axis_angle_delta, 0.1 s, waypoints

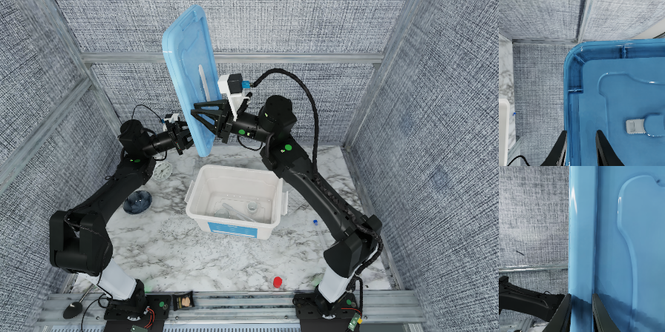R 315 64 550, 16 96 25, 99 -16 -2, 20. L 431 102 392, 40 -91 9, -2 9 100, 30. Camera -131 -53 877, 64 -1 -77, -1 -100 0

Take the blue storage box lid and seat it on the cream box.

right position: -0.3 -0.4 0.8; rotation: 0.74 -0.62 0.27 1.7; gripper: 0.0
left position: 0.3 0.6 -0.8; rotation: -0.01 0.99 0.14 2.1; gripper: 3.0
